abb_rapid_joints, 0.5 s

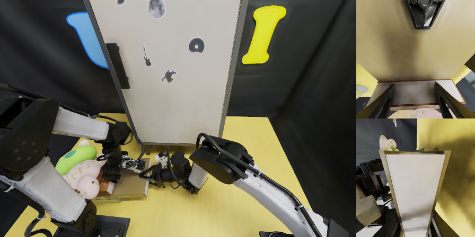R joints 56 160 78 71 -39 83, 223 220 80, -11 98 -14, 1 -14 -99, 38. L joints -5 95 40 -38 -10 81, 221 324 116, -4 19 -98, -100 -8 2, 74. Camera -82 -2 702, 74 12 -66, 10 -99 -6
T_ROB_R: MoveAbsJ [56.4,159.9,78.3,70.7,-39.2,83.5], vmax, fine, tool0;
T_ROB_R: g_MoveTo 38.0;
T_ROB_L: MoveAbsJ [-4.8,94.6,39.7,-38.4,-10.2,80.7], vmax, fine, tool0;
T_ROB_L: g_MoveTo 73.8;

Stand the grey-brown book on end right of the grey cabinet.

T_ROB_R: MoveAbsJ [49.0,151.7,56.3,80.8,-43.6,80.8], vmax, fine, tool0;
T_ROB_R: g_MoveTo 31.7;
T_ROB_L: MoveAbsJ [-4.6,94.6,39.7,-38.4,-10.7,80.8], vmax, fine, tool0;
T_ROB_L: g_MoveTo 75.1;
